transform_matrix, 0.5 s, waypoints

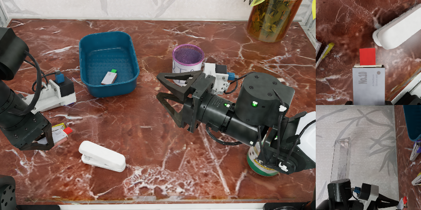R 198 0 198, 56 82 -2, -1 -2 -100, 50. L 136 241 107, 7 -25 -97, -72 -68 12, 30. Camera -164 24 571, 65 -2 -76, -1 -100 2
right matrix: 0.825 -0.013 0.565 0.198 -0.565 -0.019 0.825 0.000 0.000 -1.000 -0.023 0.198; gripper: 0.050
left matrix: 0.689 -0.721 0.074 0.136 -0.688 -0.682 -0.249 0.241 0.229 0.121 -0.966 0.107; gripper: 0.030

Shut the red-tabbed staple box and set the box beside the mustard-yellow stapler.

right matrix: 0.829 -0.012 0.560 0.197 -0.560 -0.015 0.828 0.001 -0.002 -1.000 -0.019 0.201
left matrix: 0.343 -0.933 0.108 0.167 -0.867 -0.359 -0.346 0.280 0.361 0.025 -0.932 0.077; gripper: 0.028
